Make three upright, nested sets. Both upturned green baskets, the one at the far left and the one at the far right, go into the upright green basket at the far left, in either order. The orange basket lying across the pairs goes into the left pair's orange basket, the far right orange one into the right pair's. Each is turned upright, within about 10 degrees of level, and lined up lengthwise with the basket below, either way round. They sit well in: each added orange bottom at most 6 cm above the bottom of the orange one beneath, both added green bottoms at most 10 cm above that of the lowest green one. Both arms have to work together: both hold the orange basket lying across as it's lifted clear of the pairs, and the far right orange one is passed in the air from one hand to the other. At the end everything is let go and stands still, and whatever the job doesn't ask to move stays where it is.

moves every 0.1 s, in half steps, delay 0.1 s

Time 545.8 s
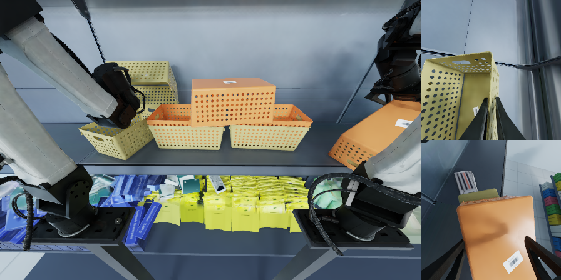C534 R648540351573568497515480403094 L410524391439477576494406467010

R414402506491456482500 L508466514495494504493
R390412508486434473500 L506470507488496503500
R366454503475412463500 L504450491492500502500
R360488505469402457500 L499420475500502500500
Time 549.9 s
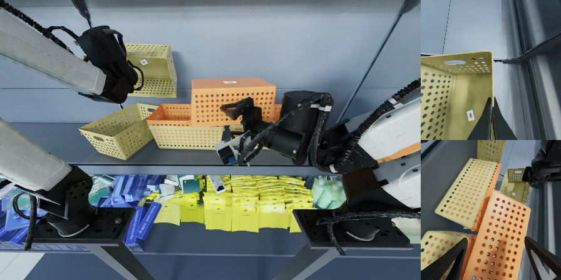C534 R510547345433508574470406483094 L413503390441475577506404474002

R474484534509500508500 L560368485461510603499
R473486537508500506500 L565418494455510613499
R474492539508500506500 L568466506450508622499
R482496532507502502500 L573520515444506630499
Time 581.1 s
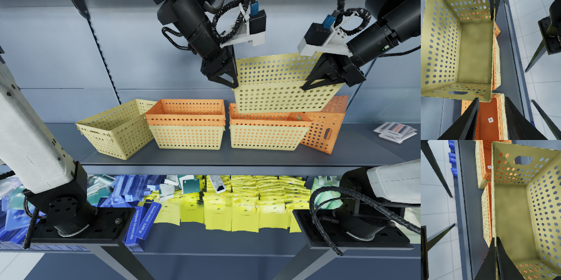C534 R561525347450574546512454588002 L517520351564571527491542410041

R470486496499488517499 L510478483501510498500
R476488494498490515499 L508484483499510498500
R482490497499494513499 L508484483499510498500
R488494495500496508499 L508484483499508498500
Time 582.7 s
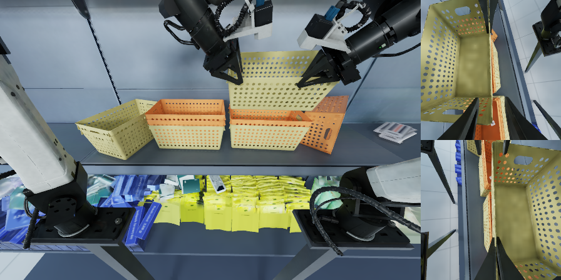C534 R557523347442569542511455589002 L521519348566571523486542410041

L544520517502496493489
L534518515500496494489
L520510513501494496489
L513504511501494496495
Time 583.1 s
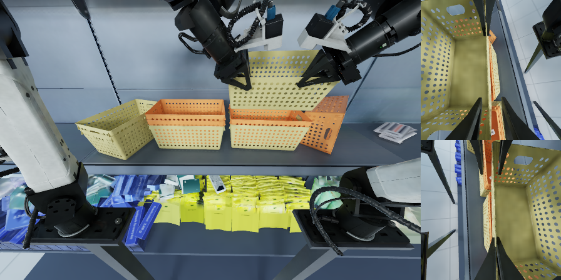C534 R557523347442569543511455589002 L526523349567571522485542410029

L509500510501494496482
L509498510503494495484
L507498510503494495481
L509498510503494495488
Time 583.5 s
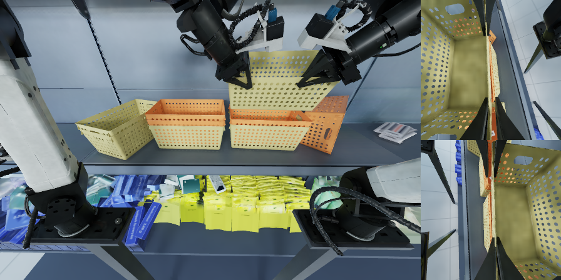C534 R556523346442570542511456589002 L526523350567571523486542411003

R501502504 L506502507
R502502506 L505504505
R502502506 L505504503
R501500504 L505504503
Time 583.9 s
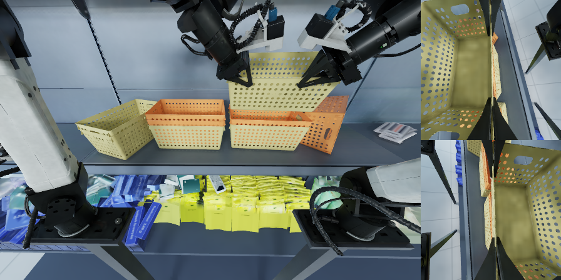C534 R557523346442570542512457589002 L527523350567570524487543410002

L504500501
hold
R497500497501496502525
R497500488499494502525
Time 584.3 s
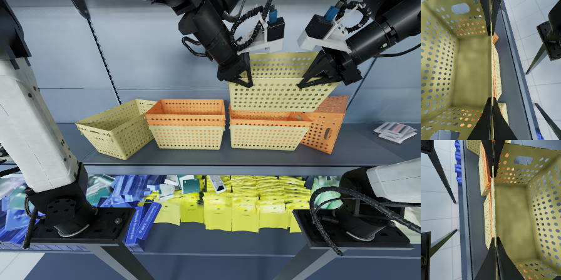C534 R557523346443570542512456589005 L527523350567570524488543410002

R506488469493494504517
R517478449485494506500 L497494505
R536450459490508509500 L496494509
R549434474496520514500 L495494512504500499499
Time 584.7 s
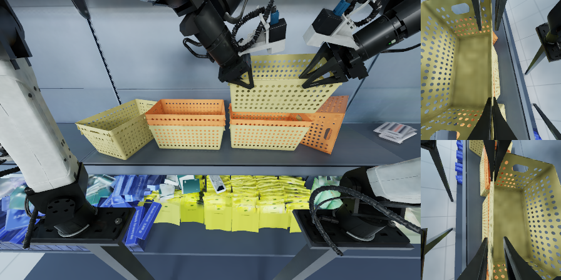C534 R560518345442568545508450586026 L527524350567570524488542410002

R558436485496548528500 L486488525520492505499
R564442490494570545500 L476484538534486511499
R567456495487586564500 L452474535541482513499
R567462502485594577500 L433462519541482511499
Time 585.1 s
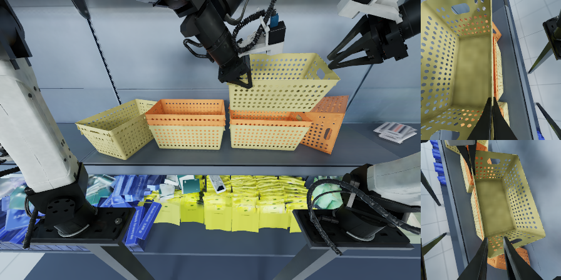C534 R571509345451560563533446577026 L526525353564570531491547412002

R572478513483592592500 L392446508523480502499
R582494526483590602500 L358426505509476489499
R596510537486584610507 L326426508498470480499
R601520542489580613507 L301444511490462478499
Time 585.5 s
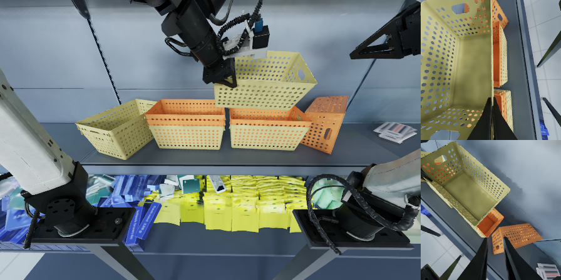C534 R584506346466547582580469551027 L513522354559569543498554416002

R601538546490572617506 L296472498484456482499
R599552549492566619500 L304490483481454485499
R599566549493560621505 L318498473479450485499
R601570548493558623500 L325500471481444485499
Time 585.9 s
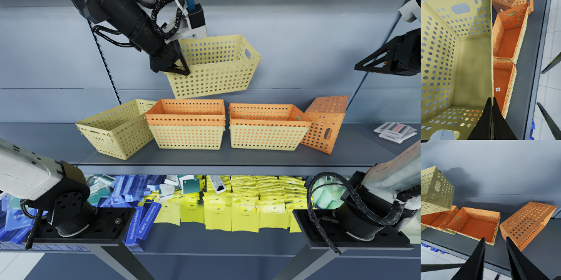C534 R597515353475536590596519519035 L480516358552564556527550418002

R601576548495556622506 L339500469481440485499
R602584550496554624500 L349504468484438486499
R590590545493550621500 L361508471484434486499
R580590542492546617500 L368512473484432486499
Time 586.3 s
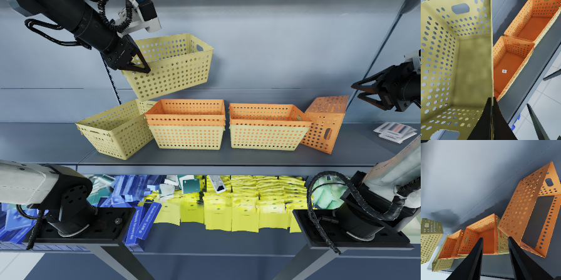C534 R611534360481527594565575491041 L452514356535563570561541432002

R561576531490536596500 L374520482479432485499
R544564523490530576500 L379528491477432484499
R531534514493522548500 L402542501470444482499
R525520507496516530500 L427552508464458477499
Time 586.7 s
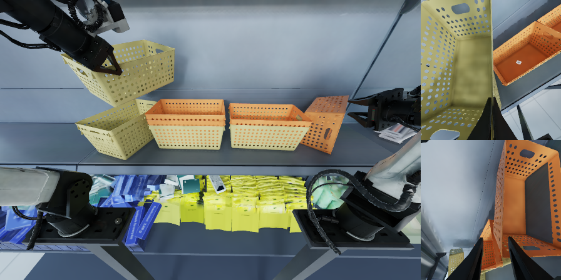C534 R616544364482525595532593481041 L435516357516566574583532454002

R522514504495514518500 L457550508467474478499
R519518501494512516500 L475542507472484481499
R516522499494510514500 L492520494484494486499
R514524498492510515500 L499498484493500491499
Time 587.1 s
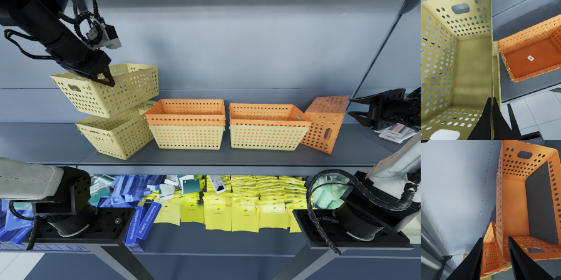C534 R617543364483523596527595482041 L426525362509576564592518466002

R514524498491510513500 L503490480496502495499
R512522499493508510500 L503490480
R510516499494506508500 L503490480
R508510500497504503500 L501490483
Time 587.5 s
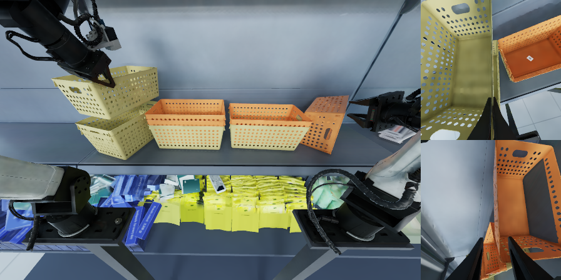C534 R618545364484524596522595480041 L426525361510577563593516466002

R506504498 L502488485
L499486490
L500488494
L501492496
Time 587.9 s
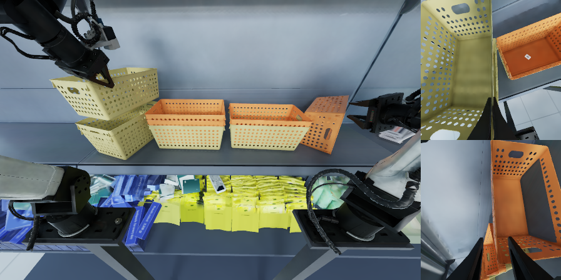C534 R618546365485525596520595478041 L426525360511578562593513466002

L501496498
L500496500
hold
hold
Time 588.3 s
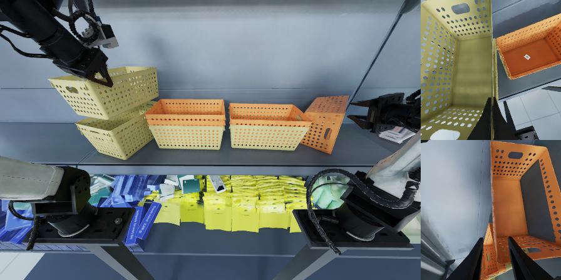C534 R618546364485525596520595478041 L426524359512578562593513466002

hold
R503498512503502497500 L499510504504500501499
R509496523507504494500 L498520507
R507502540507504496500 L496542507
R502508551504504499500 L494566510502500501499
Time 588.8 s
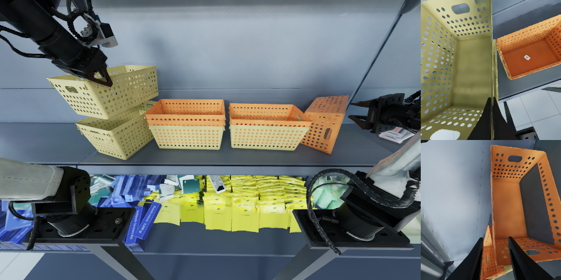C534 R620547365487524596521595479041 L426524359511577563593514466002

R489510557502500501493 L495582512503500503499
R485510556501500504493 L496582516505500505499
R491502540502500501488 L501578516507500504499
R497496526502502501492 L503576518510500506499
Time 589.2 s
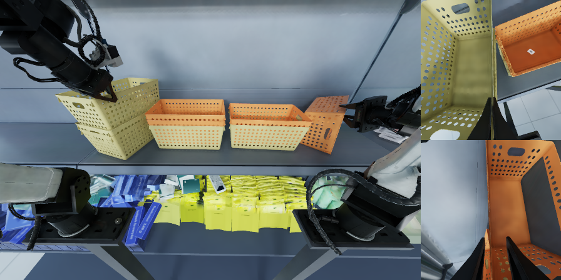C534 R617551373485526595519596478031 L426538358511578562593514466002

R502490516504502499495 L499574513505500505499
R500488515 L500574508501500504499
R498490513504500499473 L496550509
R498490513504500499473 L496532507
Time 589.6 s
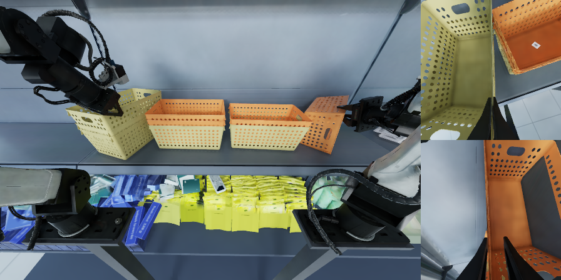C534 R618551374486525596520596479018 L427547357512578561593513465002

R496496509501500502491 L496518507504498505520
R496506507495500505500 L497516505503498503520
R493508506495500505500 L496520495497498503517
R493508506495498505500 L496528480488498503500
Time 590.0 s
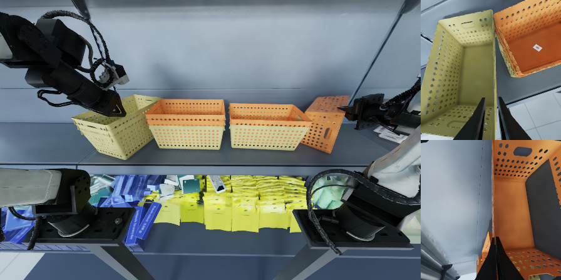C534 R618549375487523596521596480001 L426546359512575565593515466021

R493506498493498510500 L496520464484500502500
R493502490489496513500 L495510447482500503500
R499480473488494516500 L495490439482502503500
R501456458488494516500 L496474437486502502500
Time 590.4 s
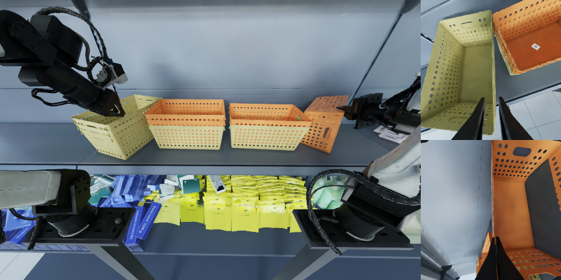C534 R618549376486524596521595479001 L426544356511575565592516465023

R494436443490486501500 L511470443488510503500
R490426434491480484500 L528474446488520503500
R474416439496466457500 L559480458488536503500
R460406441503454437500 L582480468489550505500
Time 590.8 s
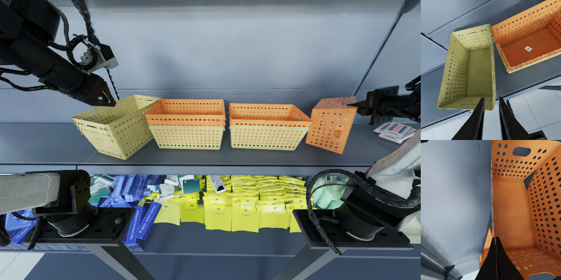C534 R621543368485535592523592469001 L429532350514572568589520460023

R436402443507440423500 L602486477491558507500
R421402441510432418500 L608488484494562508500
R404406442515422415500 L611498489494560510507
R396410440518416412500 L610500493495558512507
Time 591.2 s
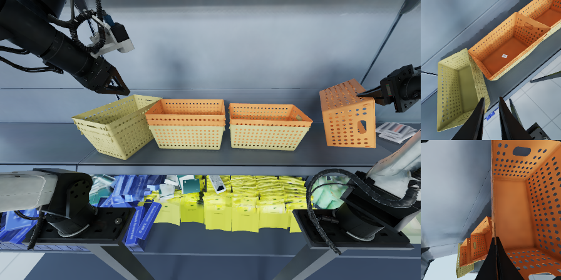C534 R616533363476545586557578475001 L444525348532570564573524436024

R386422443524408408500 L613496497501556512507
R385434446526406407500 L612490506507552510500
R380450451528404409500 L613488509512550511505
R382456452531404410500 L613486511513546511500
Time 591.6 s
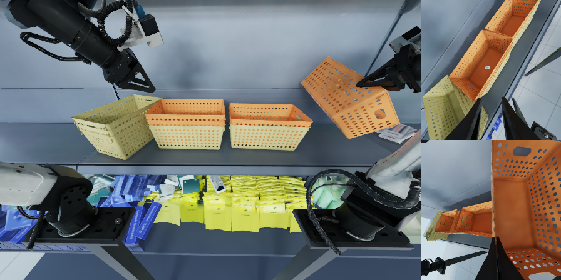C534 R604525357463554575588546510001 L463523347549571551547528416033

R387460455534408413500 L615486511515544510505
R392458458538410414500 L613486511519542509500
R398460463542412420500 L613490511522540510505
R403464467545414425500 L616494513522538510500
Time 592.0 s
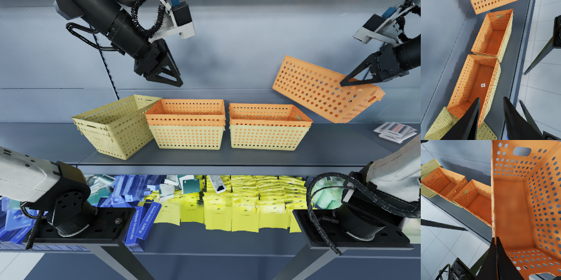C534 R586523352455566560580501560001 L484518347560569541520536409039

R406472475549416432500 L618498512520538511500
R405478481553416437500 L618502512518536512500
R410492482548424451500 L612510512514534513500
R418506488543430463500 L609516511510532514500
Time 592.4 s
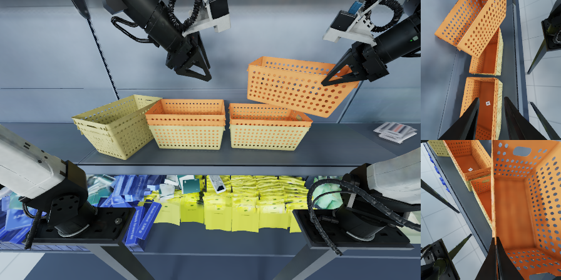C534 R569523348451572549541469586001 L503514348566567534500545411040

R446506494535452476500 L593522511506526513500
R465496500529468485500 L582526510502522514500
R485482504525484493500 L559530504499516513500
R491476505524490497500 L543532498497512511500
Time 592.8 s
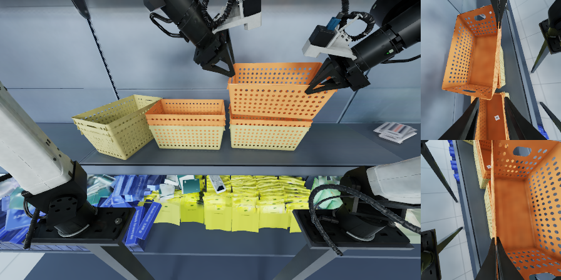C534 R563527346449574543520462590001 L517512352568566530490550414040

R491474505521492500500 L523540491493508512500
R490474503521492502500 L514540490493506510500
R490474501520492503500 L509542489491506511500
R490474501520492503500 L509544489491504511500
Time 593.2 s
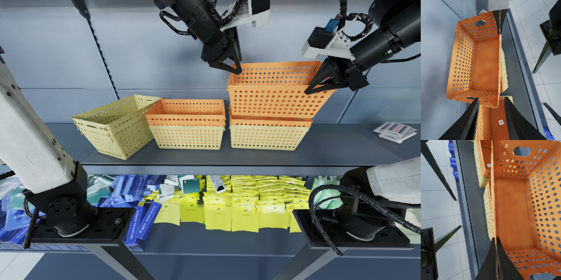C534 R563527346450574544519459589001 L518512352569566530488551415040

R490476501516494504500 L509544489491504511500
R490482501512496505500 L507544490491504513500
R492488502506496507500 L506542492491502511500
R494494502504498505500 L502532493493502510500
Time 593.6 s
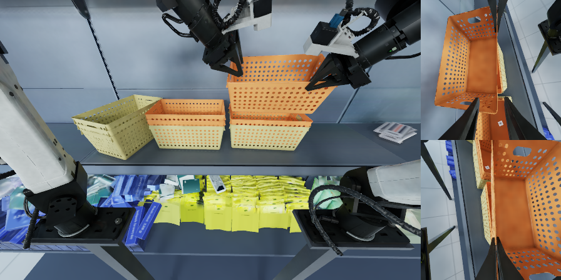C534 R563525346449572548517453587001 L519514351568568528486550414040

R496498501 L498518494495500505500
L496510495
L497504497
L498504499
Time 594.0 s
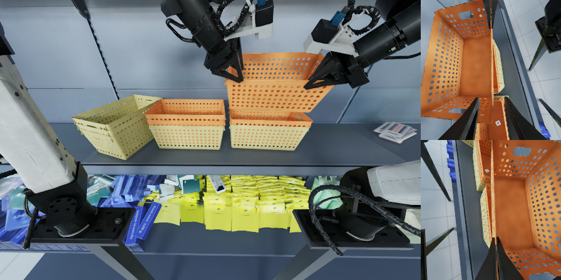C534 R562524347447570548516452586001 L520517351566570526484548414040

L498504499
L498504499
L498504499
hold
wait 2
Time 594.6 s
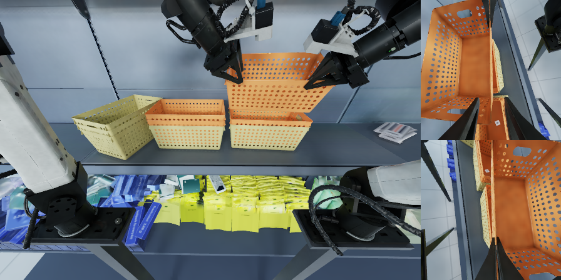C534 R562524347447570548516453586001 L520518350566571526483547413040

hold
L500496500
L514500506499500496500
L529504513496502493500
L540518518496502493500
L553532524496500493500
L550534523498500494490
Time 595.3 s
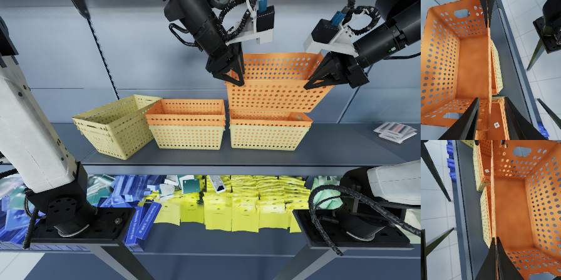C534 R562524347447570548516452586001 L522520351566571523482545412040

L542530517499500496490
L530518512499500496490
L524508512499498496495
L518504512500498494481
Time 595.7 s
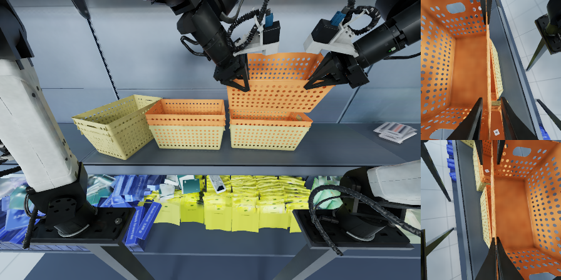C534 R562524347447570548516452586001 L525524352566572522482544412027

L518502512501498496483
L518502512501500496481
L515502510501500496489
L514504506
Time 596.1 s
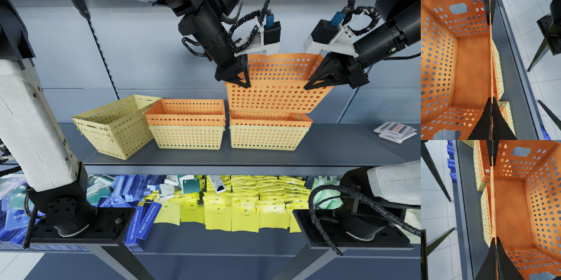C534 R562524346447570548517453587001 L526524353566571524483545412001

R501496502 L511504503
R499496502 L511502503
R496494501 L509500502
R496494501 L506498500
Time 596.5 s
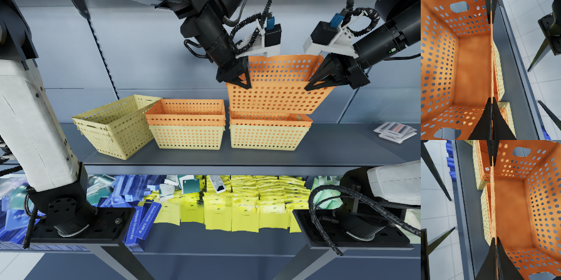C534 R562525346449571548517454587001 L527525353566571524483545412001

R496492501 L506496498
R494494493499496504526 L504496499
R492494488497494505526 L504496499
R501484466493490504517 L502494501
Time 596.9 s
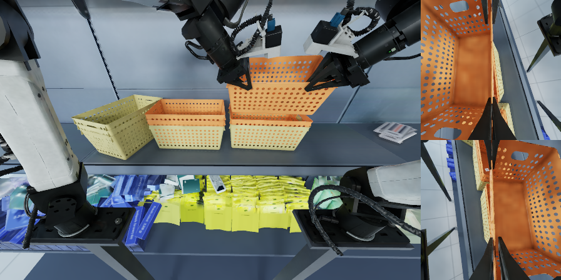C534 R562524346447570548517453587017 L528526353566572522482543412001

R512476449488490501500 L497482505505498496500
R537460454490506501500 L493478504505496496500
R552456464490518501500 L490482503506496498500
R561460472491542507500 L491484507499494502500
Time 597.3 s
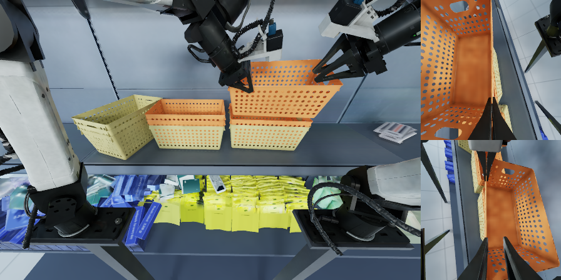C534 R565515345447565554518447583025 L528527353567572520482542411001

R563464474489558513500 L493488510493492506500
R562486476484562517509 L502484520482488509500
R562494476484562517509 L513490532473486514500
R566506485488546503521 L516504535459486516500
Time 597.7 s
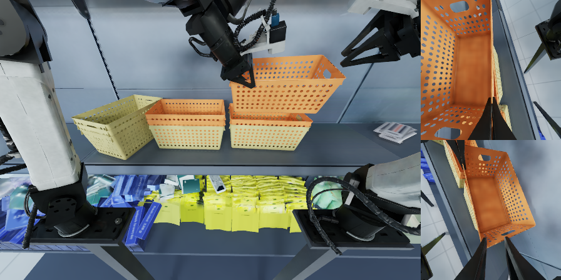C534 R578507344464561571544444570034 L532522355567572519484538409001

R576514497493532490516 L506520536452486520500
R565546509495506481518 L492526529453486518500
R553572518494488473510 L487522520461488515500
R533584513488484480506 L483520505470492513500
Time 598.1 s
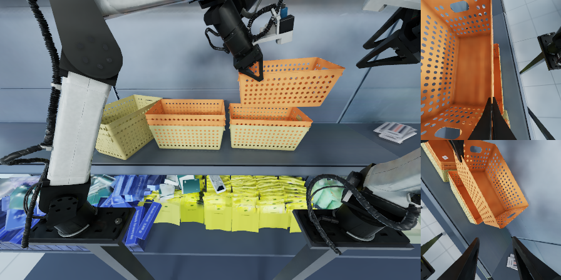C534 R586508344474560576548440564057 L537522363564576512489524404001

R523576506487488489500 L483514499479496508500
R516550499488494493500 L479516493484498509500
R513538496486498496500 L480516495488498508500
R511532495485500498500 L484514501491498507500
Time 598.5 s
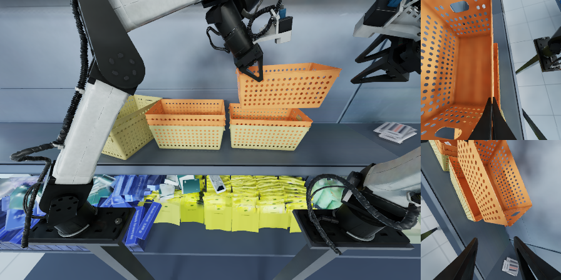C534 R589515346473561574539436567060 L537522363563577507491517402001

R509532493484502501500 L484516502493498506500
R508530491484502502500 L484516502494498508500
R508530491484504502500 L484516502494498508500
R507530490484504502500 L484514502493498506500
